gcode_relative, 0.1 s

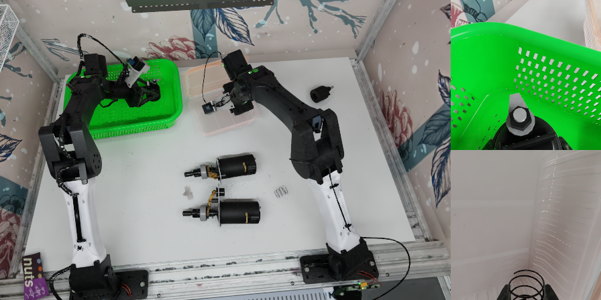R 528 -66 56, 38 18 -91, 85 32 42, 26. L 597 204 69, 35 -76 -55, -88 -46 8, 50. Camera -43 -7 847, 45 -3 -89, -8 -100 -1

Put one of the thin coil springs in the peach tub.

T1 G91 G1 X0.0 Y0.0 Z0.0 A0.0 B0.0 C0.0 S0.0
T2 G91 G1 X2.3 Y0.3 Z-9.7 A0.1 B-0.1 C-0.1 S7.5
